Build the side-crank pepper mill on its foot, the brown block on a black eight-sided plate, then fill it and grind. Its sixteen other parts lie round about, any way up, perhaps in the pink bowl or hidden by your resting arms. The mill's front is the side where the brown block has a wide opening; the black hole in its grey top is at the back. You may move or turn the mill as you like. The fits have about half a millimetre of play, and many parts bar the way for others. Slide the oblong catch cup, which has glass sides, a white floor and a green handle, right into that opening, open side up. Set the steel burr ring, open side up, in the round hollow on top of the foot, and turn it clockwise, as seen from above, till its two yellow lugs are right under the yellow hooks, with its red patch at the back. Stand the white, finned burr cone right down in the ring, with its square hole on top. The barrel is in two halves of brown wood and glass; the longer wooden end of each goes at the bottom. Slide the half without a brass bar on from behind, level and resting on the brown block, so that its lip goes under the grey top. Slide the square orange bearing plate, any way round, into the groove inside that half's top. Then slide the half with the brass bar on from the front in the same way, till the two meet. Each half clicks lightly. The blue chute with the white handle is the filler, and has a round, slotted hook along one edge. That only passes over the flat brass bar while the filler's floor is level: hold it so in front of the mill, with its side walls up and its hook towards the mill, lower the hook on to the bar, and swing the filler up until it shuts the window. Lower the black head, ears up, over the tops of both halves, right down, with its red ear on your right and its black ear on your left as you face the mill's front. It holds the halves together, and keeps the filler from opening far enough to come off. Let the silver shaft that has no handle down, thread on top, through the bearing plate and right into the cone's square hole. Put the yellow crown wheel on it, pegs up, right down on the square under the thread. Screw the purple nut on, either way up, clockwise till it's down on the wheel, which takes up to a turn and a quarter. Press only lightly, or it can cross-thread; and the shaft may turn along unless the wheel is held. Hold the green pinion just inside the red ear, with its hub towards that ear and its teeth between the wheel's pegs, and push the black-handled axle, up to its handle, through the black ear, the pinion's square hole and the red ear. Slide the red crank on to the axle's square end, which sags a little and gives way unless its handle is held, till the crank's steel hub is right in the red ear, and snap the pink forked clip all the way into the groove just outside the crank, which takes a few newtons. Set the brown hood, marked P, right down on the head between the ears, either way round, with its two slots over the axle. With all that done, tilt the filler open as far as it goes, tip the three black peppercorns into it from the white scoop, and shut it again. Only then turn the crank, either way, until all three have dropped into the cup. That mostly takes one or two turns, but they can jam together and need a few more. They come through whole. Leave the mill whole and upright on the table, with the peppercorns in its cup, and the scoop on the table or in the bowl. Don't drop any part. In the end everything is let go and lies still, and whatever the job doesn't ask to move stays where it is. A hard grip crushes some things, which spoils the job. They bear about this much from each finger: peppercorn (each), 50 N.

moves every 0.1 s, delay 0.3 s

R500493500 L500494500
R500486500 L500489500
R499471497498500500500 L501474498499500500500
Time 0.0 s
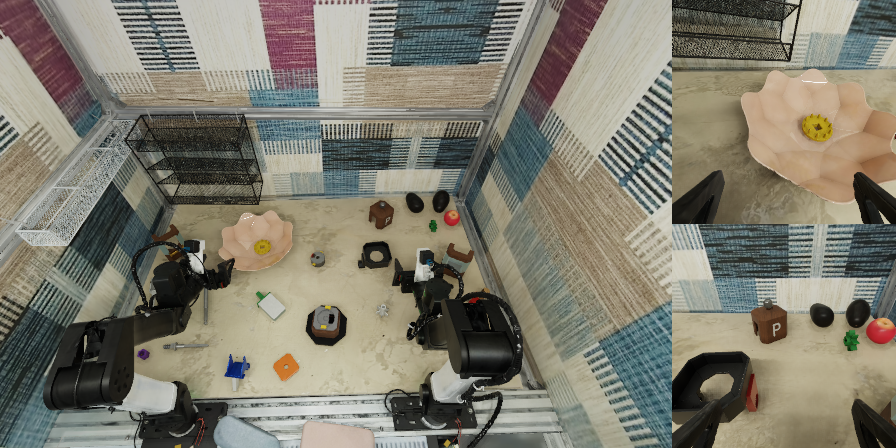C551 R553695382492515599600503508093 L408695384527531591596489475093

R497459496496500500500 L502458496500500501500
R493458484486500499500 L503449484495498503500
R489469472473501498500 L505454470487496504500
R486488458459502497500 L507470454478494505500
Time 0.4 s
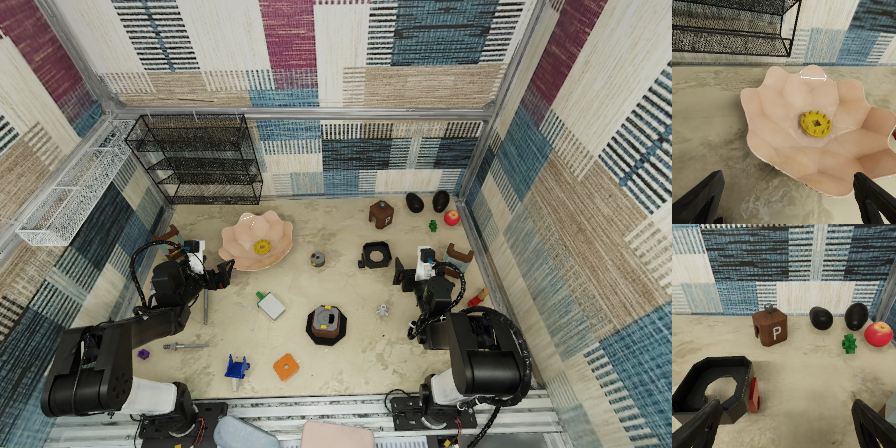C551 R553689382492514599600503508093 L408693383527533590596488476093

R487503448449503496500 L506485445471493506500
R488510439442505494500 L504497439466491507500
R489505429440505494500 L501501436464490507500
R491498424443506493500 L500498431464489508500
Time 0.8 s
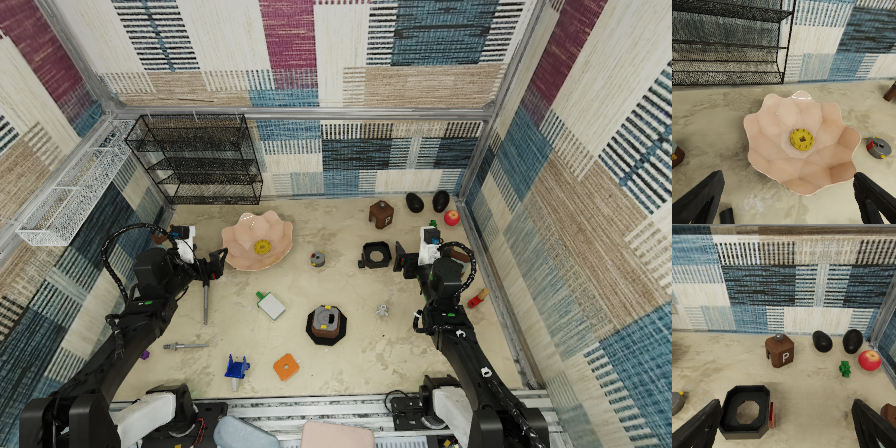C551 R549667377490520597599503510093 L411671376524536590597491478093

R495497423445507492500 L498493427464487508500
R501506431452507492500 L496492428466487508500
R508513441461507492500 L493492431468487509500
R513519455472507493500 L489500443473487508500
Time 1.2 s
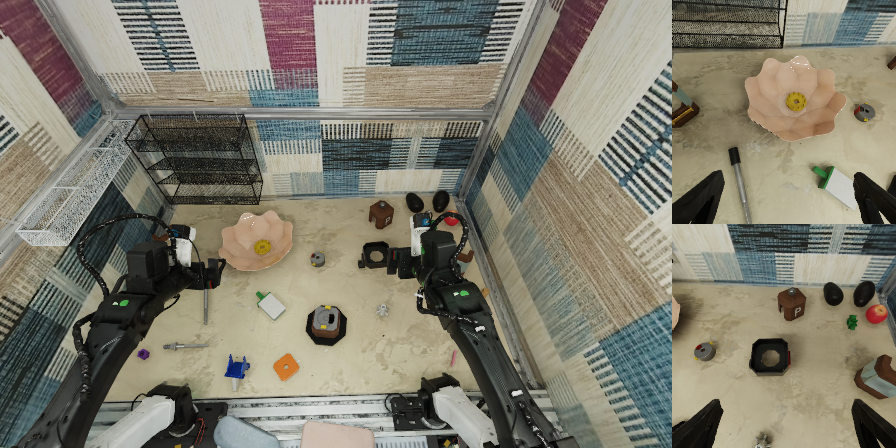C551 R541660365490558581599504510093 L414664360516560578599493485093

R511515469483505495500 L488504454477489507500
R508508482491504497500 L487507468485491506500
R506502489496503498500 L489504480491493504500
R504500493498502499500 L492502488495495503500
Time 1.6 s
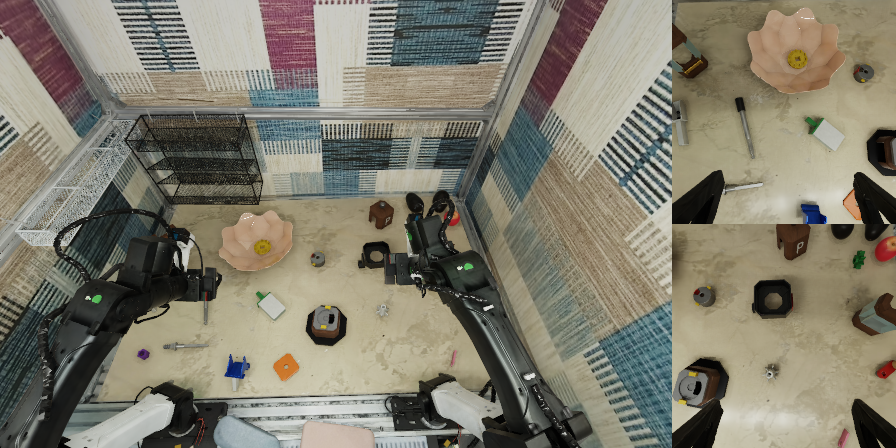C551 R540660351496582557600501506093 L417657344508578562600496493093

R503498495 L494499493497496502500
R502497497 L496498496
R501496498 L497497497
R501497499 L497497498
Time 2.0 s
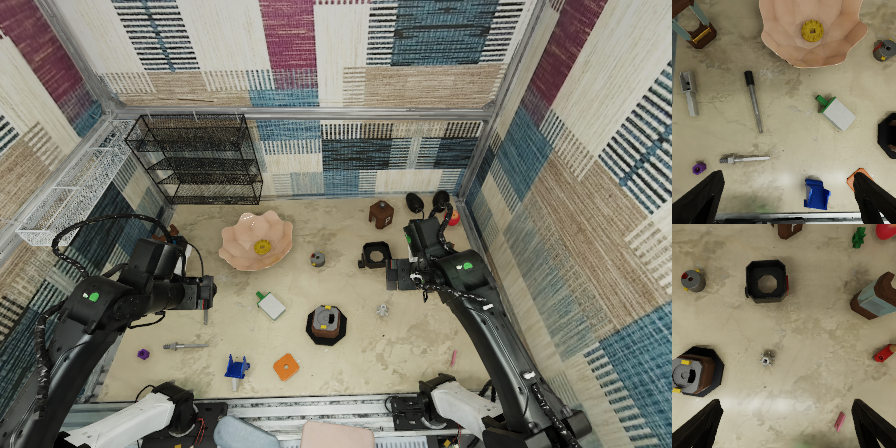C551 R542662348498585552600500504093 L414659338501584554600500498093

L498498499
hold
hold
hold
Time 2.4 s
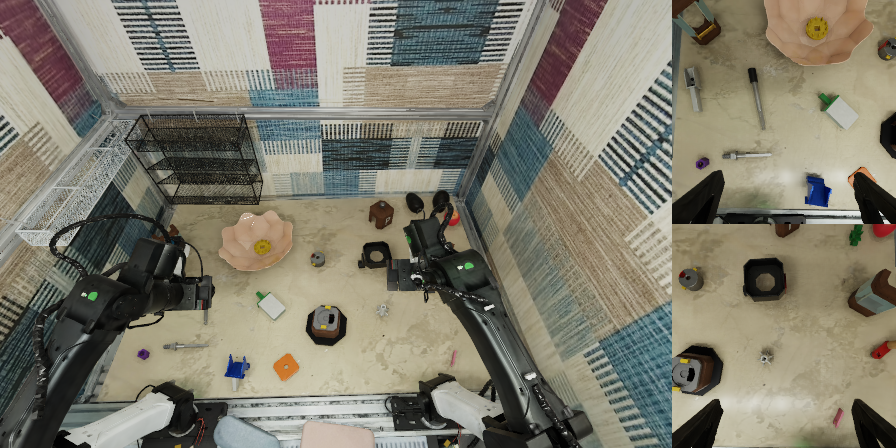C551 R542662347499585552600499503093 L414659338500585553600500500093

hold
hold
hold
L509504501500506500500
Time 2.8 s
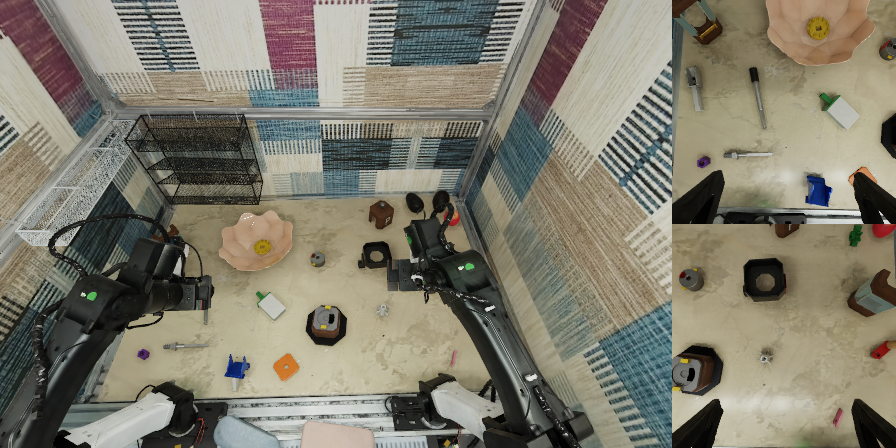C551 R542661347499585552600500503093 L413659337499585553600501500093

L517509502499511501500
L535520503498523503500
L549531505496533505500
L560538506495541506500
L565538508495544505500
L570538508496547504500
L574539508496550504500
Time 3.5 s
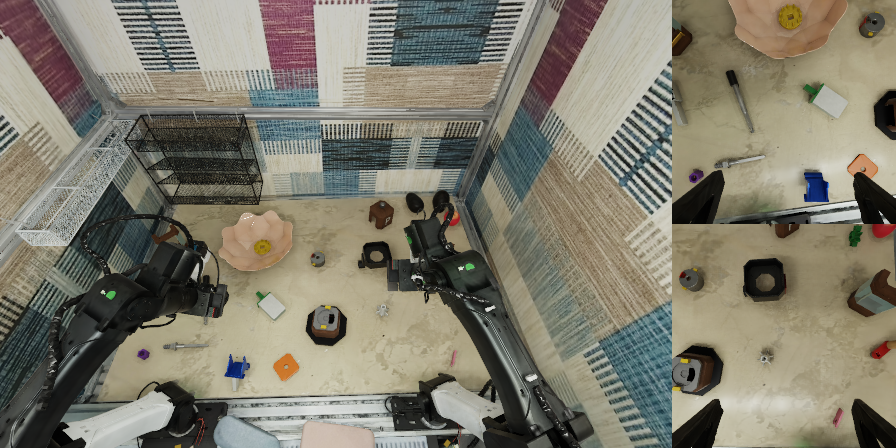C551 R542661347499585552600500503093 L425666338508588548596505473093

L576540506496552504500
L577541505495554503500
L574538504495553502500
L572533504496552501500
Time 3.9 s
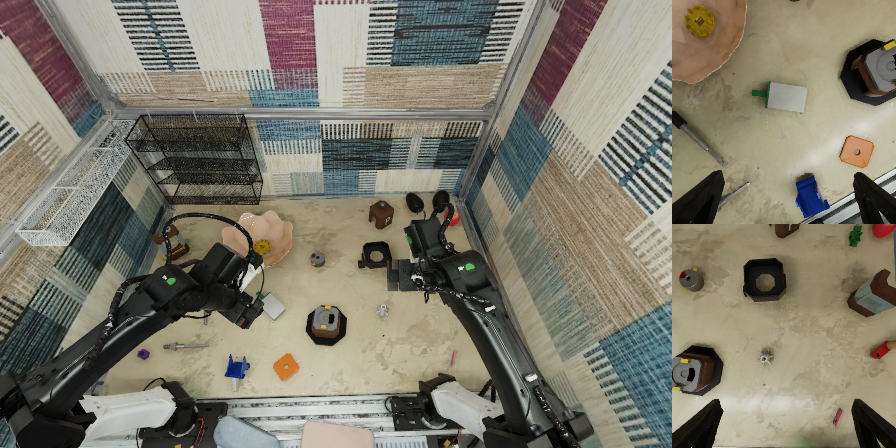C551 R542661347499585552600500503093 L444677341519592536578508438093

L569525504497548499500
L564523501497546498500
L555522499497541499500
L548522497496537499500
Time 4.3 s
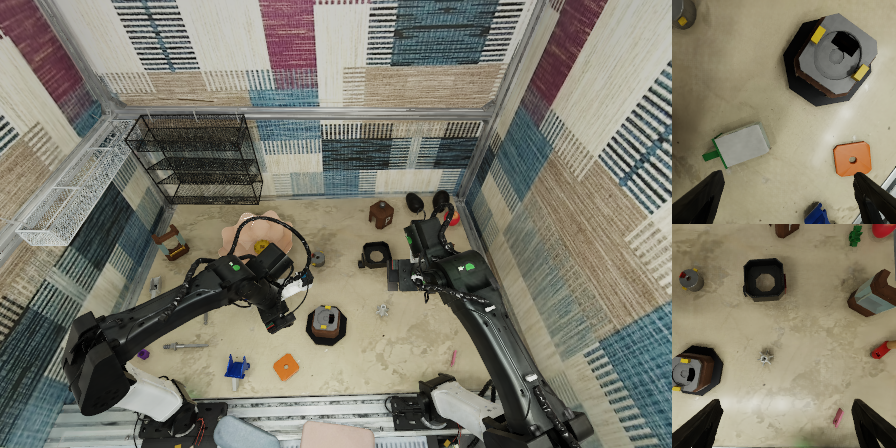C551 R542661347499585552600500503093 L468692343524596514534505406093

L536522494496528499500
L527523492496521499500
L515519490496514499500
L511514492497509498500
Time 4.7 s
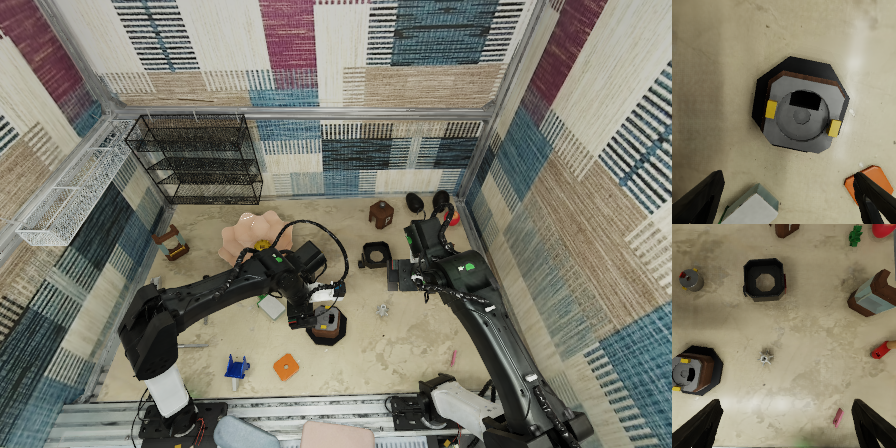C551 R542661347499585552600500503093 L482699345526597504503503400093

L509508494498506497500
L508505494497505497500
L506505492497505498500
L504506491496504498500
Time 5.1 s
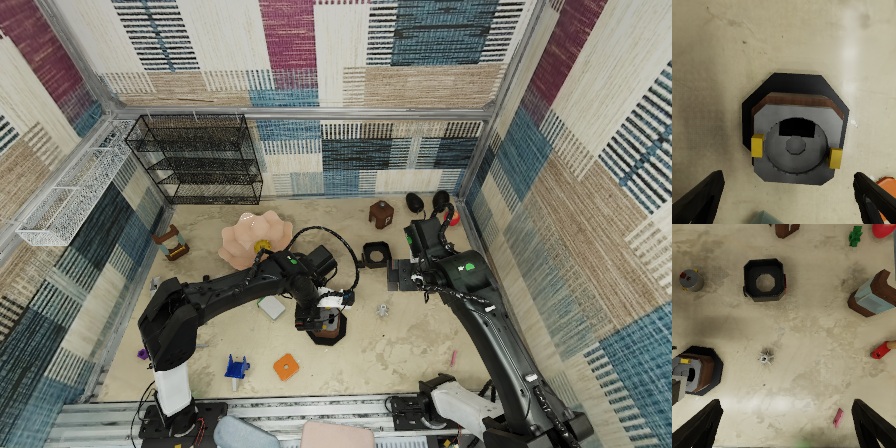C551 R542661347499585552600500503093 L487704345525597501492503400093

L504505492496504498500
L504506492496504498500
L503506492496503499500
L501505493497502500500
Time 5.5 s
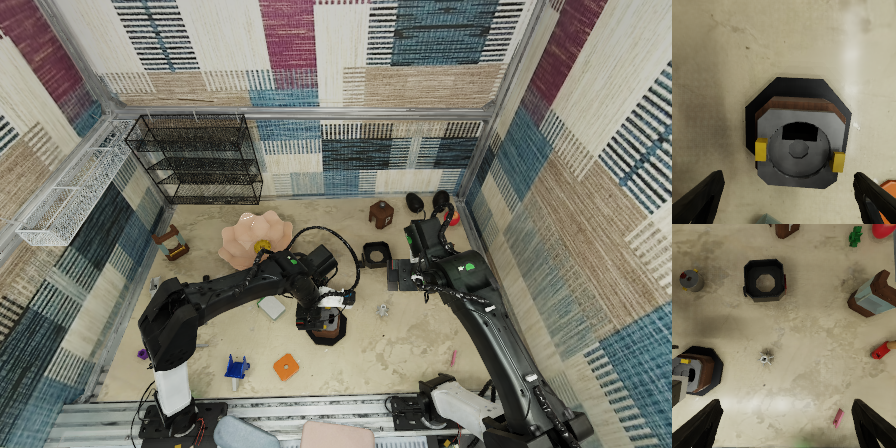C551 R542661347499585552600500503093 L488704345526597501491503400093

L500504495
L498503497
L498502499
L498502500
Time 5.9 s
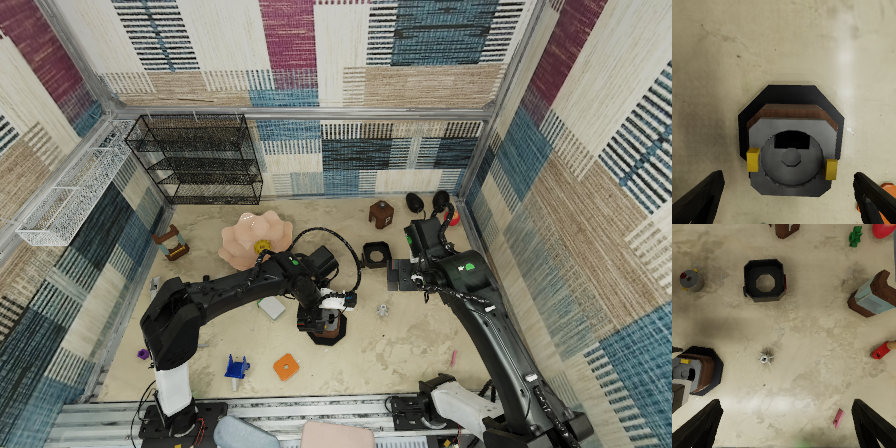C551 R542661347499585552600500503093 L489705344527596497488501401093

hold
hold
L499501501
L500503501
